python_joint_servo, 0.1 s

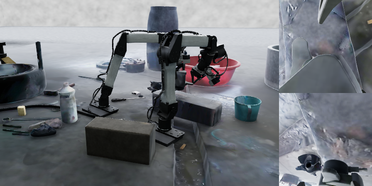R joints -15 87 83 -79 -29 80, 293 -228 213, 23 44 -87, -97 12 -20, 49. L joints -43 110 110 -68 26 46, 269 -128 221, -6 -55 -83, -100 8 2, 65. Camera -885 -864 558, 71 64 -31, 67 -74 0
right.servo_j([-0.265, 1.518, 1.452, -1.384, -0.499, 1.402])
right.gripper.move(0.049)
left.servo_j([-0.755, 1.927, 1.919, -1.180, 0.458, 0.797])
left.gripper.move(0.065)

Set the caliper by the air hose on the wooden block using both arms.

right.servo_j([-0.265, 1.524, 1.454, -1.356, -0.499, 1.405])
left.servo_j([-0.755, 1.939, 1.922, -1.166, 0.456, 0.792])
left.gripper.move(0.024)
